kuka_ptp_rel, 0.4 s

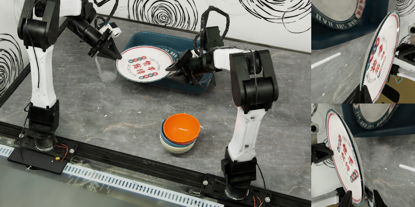R joints 29 91 57 -15 -40 56, 291 -20 162, 13 81 -58, -13 -56 -82, 27. L joints 3 104 75 -66 55 6, 320 181 157, -1 -82 -58, -1 -58 82, 3. Camera -765 -302 1089, 68 22 -70, 31 -95 0

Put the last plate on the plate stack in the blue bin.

R: PTP_REL {A1 0.16, A2 0.31, A3 -0.11, A4 0.52, A5 0.11, A6 0.17}
R: GRIP(28.0)
L: PTP_REL {A1 0.00, A2 0.00, A3 -0.09, A4 0.03, A5 0.00, A6 0.00}
L: GRIP(0.0)
